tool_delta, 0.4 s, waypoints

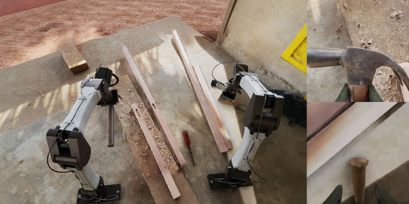R 410 808 589, -3 95 31, 47 -26 84, 49. L -240 702 479, -5 94 34, 99 0 15, 27. Camera 892, -2 83 56, 100 3 0

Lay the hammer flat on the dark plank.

R485503485496496498501 L552533514508515477490
